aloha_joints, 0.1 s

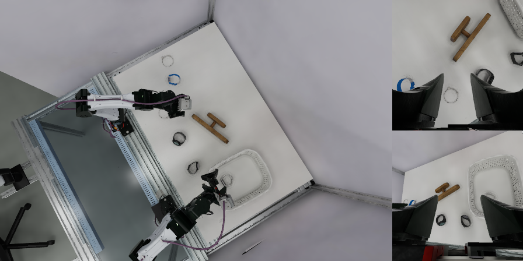R joints 13 56 72 -37 7 26, 302 -240 351, 93 9 -36, -6 -93 -37, 85. L joints -26 76 63 -28 6 2, 327 132 206, 64 -42 -64, -52 -85 4, 52. Camera 246 -106 1397, 7 10 -99, 86 -51 1
[-0.448, 1.330, 1.098, -0.482, 0.102, 0.032, 0.62, 0.230, 0.986, 1.252, -0.648, 0.128, 0.461, 1.00]

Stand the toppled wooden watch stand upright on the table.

[-0.471, 1.471, 1.161, -0.401, 0.204, 0.161, 0.62, 0.230, 0.986, 1.252, -0.648, 0.128, 0.461, 1.00]
